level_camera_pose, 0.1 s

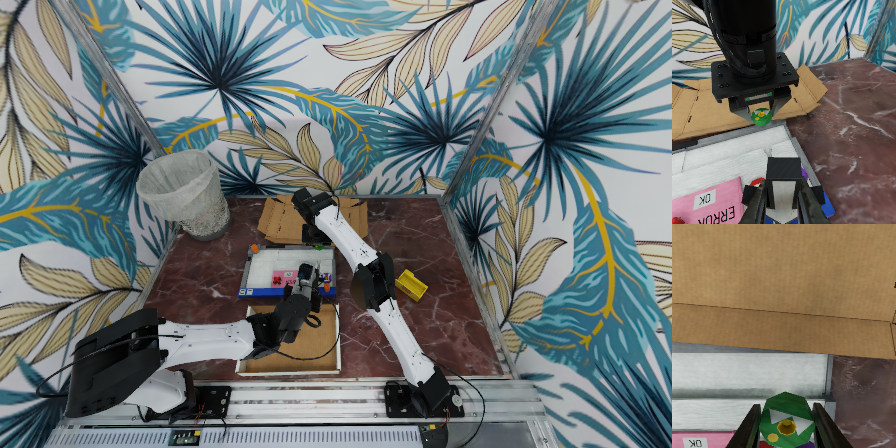R -49 719 486, 0 98 20, 100 -1 1, 37. L -57 658 327, 29 29 91, 95 3 -31, 20. Camera 798, 1 78 62, 100 -1 0
R488680371500598520600499501037 L486665332529529591595503469020

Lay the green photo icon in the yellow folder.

R491677370499598522600501503032 L485661332529526592595500469014
